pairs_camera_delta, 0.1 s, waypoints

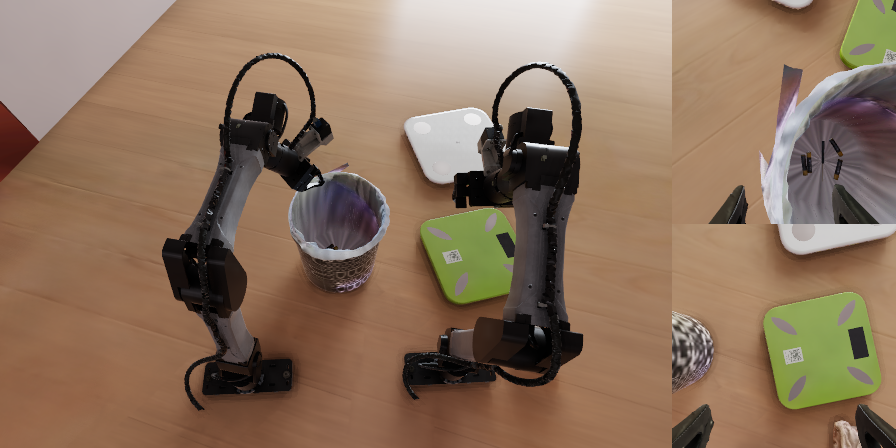R 289 -56 751, -1 9 100, 100 -2 1, 93. L -53 -112 848, 52 16 84, 58 66 -48, 54. Camera 917, -2 -54 -84

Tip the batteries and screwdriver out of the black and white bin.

L: position x=+5 y=+11 z=+33 rotation rx=+0.5 ry=-0.2 rz=-0.2 grip=-7
